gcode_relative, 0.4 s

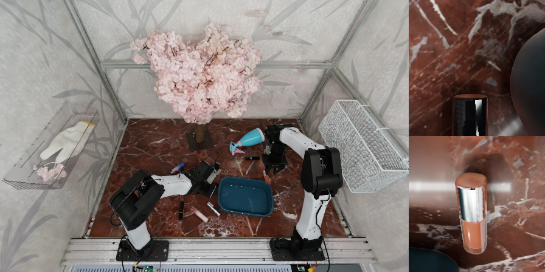R 317 -258 79, -25 0 -97, 0 -100 0, 31. L 258 25 22, 24 -43 -87, -61 -76 21, 27. Camera -117 60 889, 63 0 -77, 0 -100 0

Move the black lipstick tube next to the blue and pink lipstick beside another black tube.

T1 G91 G1 X0.0 Y0.0 Z0.0 A0.0 B0.0 C0.0 S30.7
T2 G91 G1 X0.2 Y0.4 Z-0.1 A-0.3 B-0.1 C-0.1 S14.4
